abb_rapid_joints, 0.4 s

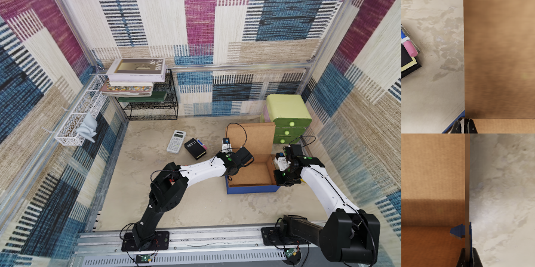R joints -5 68 46 -58 -1 -5, 213 -323 92, 16 1 -99, 1 -100 -1, 5. L joints -59 123 98 -38 -38 -52, 345 -75 105, 69 0 -72, 2 -100 2, 6. Camera -109 46 883, 63 0 -78, -3 -100 -3
T_ROB_R: MoveAbsJ [-5.0,67.7,46.5,-58.4,-1.4,-5.3], vmax, fine, tool0;
T_ROB_R: g_MoveTo 4.9;
T_ROB_L: MoveAbsJ [-59.2,122.8,97.9,-38.2,-37.6,-51.7], vmax, fine, tool0;
T_ROB_L: g_MoveTo 5.9;

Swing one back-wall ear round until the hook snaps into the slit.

T_ROB_R: MoveAbsJ [-5.0,67.7,46.5,-58.4,-1.5,-5.3], vmax, fine, tool0;
T_ROB_R: g_MoveTo 0.0;
T_ROB_L: MoveAbsJ [-59.1,123.3,97.3,-39.4,-37.6,-52.1], vmax, fine, tool0;
T_ROB_L: g_MoveTo 3.6;
